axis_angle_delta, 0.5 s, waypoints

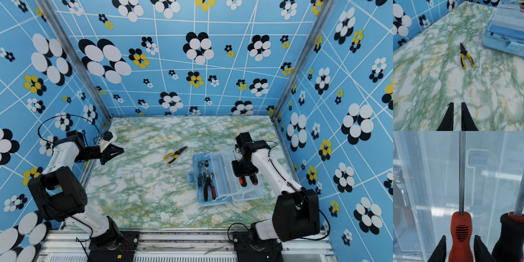R 256 -254 128, 8 1 -100, 12 -99 0, 33. L 342 314 195, 42 -75 -51, -86 -50 2, 11. Camera -114 -53 901, 63 1 -77, 1 -100 -1

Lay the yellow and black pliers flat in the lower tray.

right position: 5.3 7.2 6.1; rotation: 0.18 -0.18 -0.97 20.8; gripper: 3.4
left position: 0.0 0.0 0.0; rotation: 0.43 0.90 0.07 0.1; gripper: 1.1
